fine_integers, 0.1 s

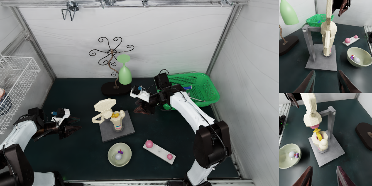R 329 -56 221, 9 78 -62, 99 -14 -2, 45. L 260 235 180, 37 -88 -30, -92 -40 2, 45. Camera -140 -65 878, 65 0 -76, -1 -100 0
32928,-5552,22066,-18099,-15647,-8633,4490,26036,23492,17998,17684,-11409,12770,4463

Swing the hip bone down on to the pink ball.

32928,-5552,22066,-18099,-15647,-8633,4512,25940,23626,19362,17275,-11042,13189,4526
